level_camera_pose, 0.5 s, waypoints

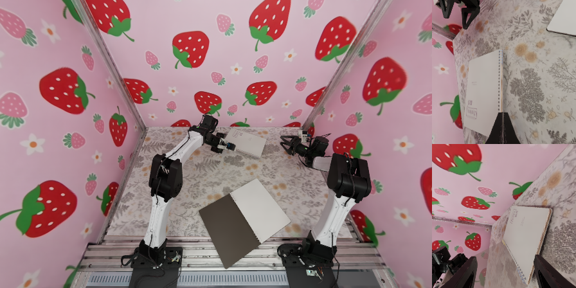R 386 682 587, -70 15 70, 30 95 9, 65. L 70 655 519, 76 64 13, -35 56 -75, 2. Camera 799, 0 77 64, 100 0 0
R596670397430515570530595509065 L517664380576564513465556425002

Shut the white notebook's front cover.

R596670397430515570530595510066 L518664375572568512468548419000
